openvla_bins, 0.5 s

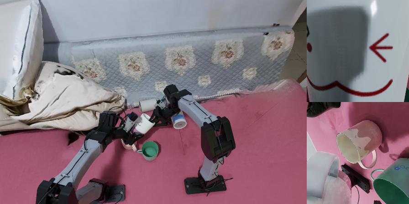R -6 111 840, -72 57 40, 68 50 53, 35. L -74 147 819, 76 4 65, 52 57 -64, 66. Camera 952, -3 -57 -82

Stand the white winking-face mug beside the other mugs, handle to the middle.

128 128 127 128 128 127 0 128 128 128 128 128 128 69
